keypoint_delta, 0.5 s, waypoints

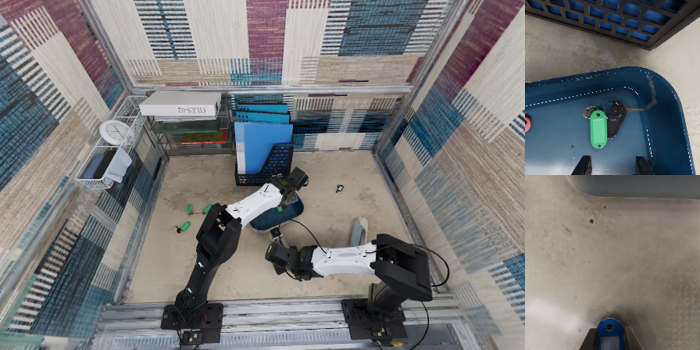R 59 870 287, -25 86 46, 89 2 45, 20. L 78 791 502, 3 87 49, 96 -16 23, 35. Camera 892, -1 78 62, 100 1 0

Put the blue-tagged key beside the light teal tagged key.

R498500501522498516486496497 L499500501502498502493499499
